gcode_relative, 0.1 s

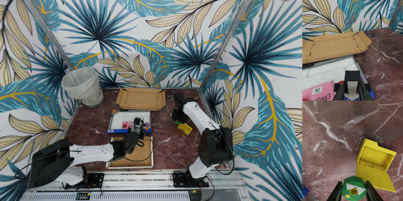R 333 -267 108, 13 -10 -99, -42 -91 4, 37. L 289 -9 146, 91 -30 -28, -32 -95 -2, 20. Camera -38 -64 798, 62 -1 -78, -1 -100 1

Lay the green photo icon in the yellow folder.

T1 G91 G1 X-5.5 Y-13.2 Z-3.9 A0.0 B0.0 C-3.8 S31.9
T2 G91 G1 X0.6 Y0.0 Z0.2 A0.0 B0.0 C0.0 S14.4
